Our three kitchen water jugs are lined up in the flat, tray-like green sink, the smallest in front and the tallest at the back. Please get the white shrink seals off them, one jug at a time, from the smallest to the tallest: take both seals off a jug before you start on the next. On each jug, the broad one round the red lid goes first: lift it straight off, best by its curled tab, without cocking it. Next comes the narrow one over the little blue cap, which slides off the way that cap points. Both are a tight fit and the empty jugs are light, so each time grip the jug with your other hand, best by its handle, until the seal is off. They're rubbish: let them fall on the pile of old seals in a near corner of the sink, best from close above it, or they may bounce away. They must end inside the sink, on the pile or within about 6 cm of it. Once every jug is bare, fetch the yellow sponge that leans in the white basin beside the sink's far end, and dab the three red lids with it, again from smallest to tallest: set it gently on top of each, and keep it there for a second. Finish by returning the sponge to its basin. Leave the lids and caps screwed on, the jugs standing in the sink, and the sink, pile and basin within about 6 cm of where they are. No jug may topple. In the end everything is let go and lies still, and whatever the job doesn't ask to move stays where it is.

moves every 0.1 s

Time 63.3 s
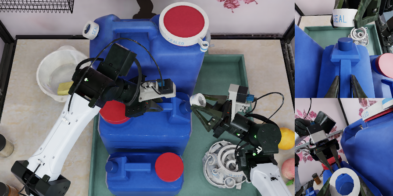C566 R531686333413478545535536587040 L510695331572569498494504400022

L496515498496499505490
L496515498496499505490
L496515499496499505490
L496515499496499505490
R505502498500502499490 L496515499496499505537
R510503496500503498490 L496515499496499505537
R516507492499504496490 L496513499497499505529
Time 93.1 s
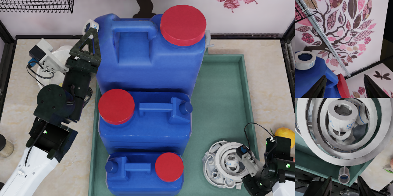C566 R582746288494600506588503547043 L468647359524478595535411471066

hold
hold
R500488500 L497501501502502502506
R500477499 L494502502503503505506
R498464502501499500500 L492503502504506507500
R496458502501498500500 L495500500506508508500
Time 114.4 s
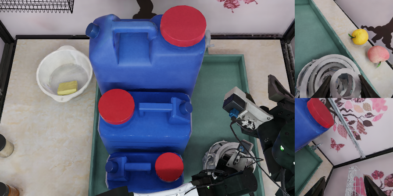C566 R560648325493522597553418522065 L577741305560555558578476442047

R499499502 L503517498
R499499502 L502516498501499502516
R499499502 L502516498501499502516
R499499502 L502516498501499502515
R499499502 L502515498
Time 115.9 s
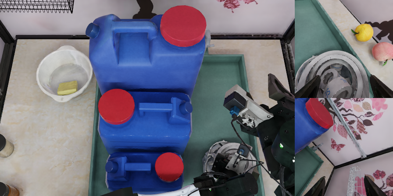C566 R560648326493521597555419522065 L576746305557557559580480443087

R504507500498502505500 L477443501498498500500
R504507499498502505500 L475433501498498498500
R505505498498502505500 L473433502498497499500
R504505497498502506500 L469438504498497500500
R503504497498501504500 L472454505498497501500
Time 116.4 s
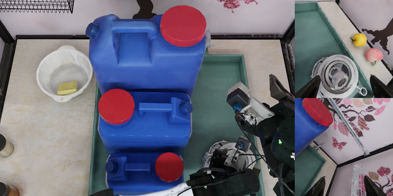C566 R562650327494523597560423522065 L571729304556558559581478445087

R504506497498501504500 L468458506498497502500
R505507497497501504500 L466458506497497502500
R505508497497502505500 L463452505497496502500
R503506496497501504500 L468453504498497500500
R503508496497501504500 L466451504498497499500
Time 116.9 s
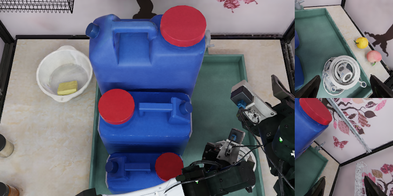C566 R563652328495525597565427522065 L562716306553560560583478449087

R504509496497501504500 L462454504497497500500
R505511496496502505500 L458454505497497501500
R503508495497501504500 L464460505497498501500
R503507495497501504500 L462461504497498501500
R504509495496501504500 L459462504497498501500
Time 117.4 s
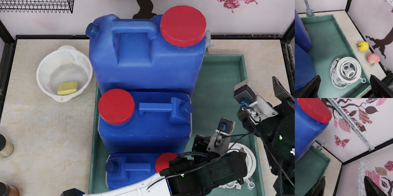C566 R564654328496526596570432522065 L553704308550561561585478452087

R505510495496502505500 L454462504496498502500
R504509495496502504500 L460466503497498501500
R503510495496501504500 L458465504496498500500
R504510495496502504500 L455468504496498501500
R505511495496502505500 L450468505495497501500
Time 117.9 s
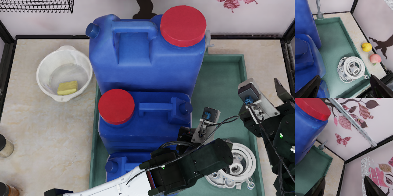C566 R566657329497529596574436521065 L542695311547564561587478456087

R504509495496501504500 L457471504496498501500
R504509495496501504500 L456471503496498501500
R503509495496501504500 L454474503496498501500
R503510495496502505500 L448475506495498502500
R503510495496502504500 L454479504496498501500
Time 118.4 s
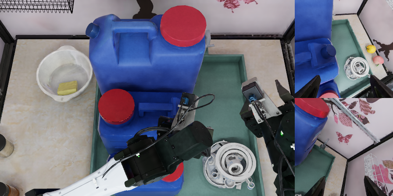C566 R567659329498531595578441521065 L528687316543567561589476462087

R504510495496502504500 L454478503496499501500
R504510495496502504500 L453480502496500502500
R505511495496502505500 L449481504495499503500
R503510494496501504500 L456483503497500502500
R503509494496501504500 L455483501497500502500
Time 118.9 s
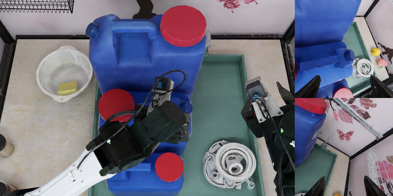C566 R569661329499533594582446520065 L516682322540569561591475468087

R503509494496501505500 L453485500496501502500
R504511494496502505500 L448487504495499503500
R503510494496502504500 L457488501496500502500
R503510494496501504500 L458489499496500502500
R504509495496502505500 L456491498495501502500
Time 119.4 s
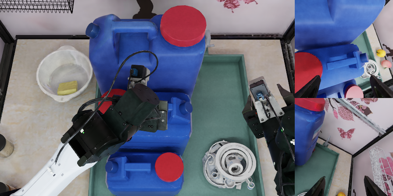C566 R570664329499536593585451519065 L501679327536572559593476473087

R504511495496502506500 L449491502495500502500
R502510495496501505500 L457491500496500501500
R502511495496501505500 L459493497496501501500
R503510494496502505500 L459495497495501501500
R503511495496502505500 L454497501494500501500
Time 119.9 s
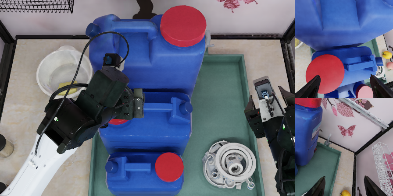C566 R571667330500538592589458518065 L486678333531576557595476480087

R502509494496501504500 L460497499495500501500
R503509494496501505500 L463499497495501501500
R503510494496502505500 L464502497494502502500
R503512494495502506500 L459505500494501502500
R502511494496501504500 L465503498495501502500
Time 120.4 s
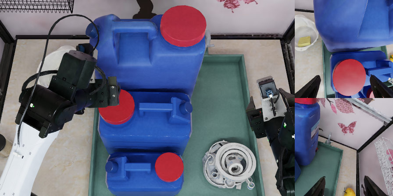C566 R572669330500540592592463516065 L472680339527579555596476487087

R502510494496502505500 L468508499494501502500
R502510495496502505500 L469513500492501502500
R503510495496502506500 L464518505491500502500
R503510495496502504500 L471517503492500502500
R502511494495501504500 L475523504490501502500
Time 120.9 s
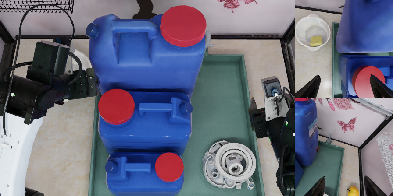C566 R574672330500542591594470514065 L457682345522582553597478494087

R501511494495501505500 L477528505489502502500
R502512495495502506500 L472533508488501503500
R501511495496501504500 L476529505489500503500
R501512495495501504500 L480529506489501502500
R502511495495501505500 L481529507489501502500
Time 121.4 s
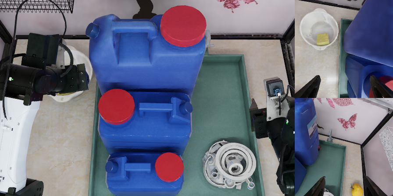C566 R575674330500545589596476512065 L448692351517588545598481499087

R503511495495502505500 L476534511489500502500
R501511495496501504500 L480527506490500502500
R500512496495501504500 L483527507491500501500
R501512496495501505500 L485528509491500501500
R502511496495502505500 L482533513491499502500
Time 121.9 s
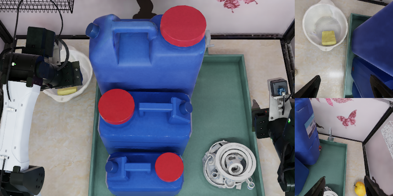C566 R576676330500547588598482510065 L441704358513593536599485504087

R501511496496501504500 L485526511493499501500
R500512496495501504500 L486526512494499501500
R501512496495501505500 L486525513494499501500
R502511496495502505500 L484530516493498502500
R501511496495501504500 L485525512494499502500
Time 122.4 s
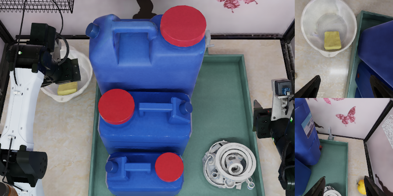C566 R577678330500548588599488507065 L436716365510595528599487509087

R500513496495501504500 L485528510494499502500
R501513496494501505500 L486527511494498503500
R502514497494502505500 L484532515494498503500
R501511496495501504500 L486528511494498502500
R500512496495501504500 L485531508493498502500
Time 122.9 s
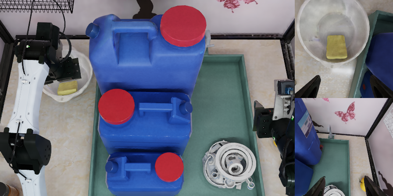C566 R578680330499550586600493505065 L432728372506597523599491512087

R500512496495501504500 L485529508494497502500
R501513496495501505500 L485530511494497503500
R500511496495501504500 L487527508494497502500
R500511496495501504500 L488526504494497502500
R499510496495500503500 L488522499494497501500
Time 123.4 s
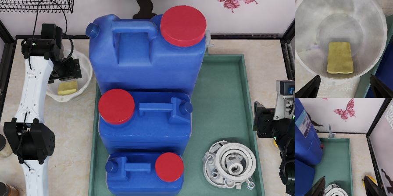C566 R579682330499552585600498503065 L429741378502598518599495515087

R499510496495500503500 L489518499495497501500
R500510496495500503500 L489517500496497501500
R499510496496500502500 L490515500496498501500
R499510496496500502500 L491512498496498500500
R499509496496500501500 L492510497496498500500
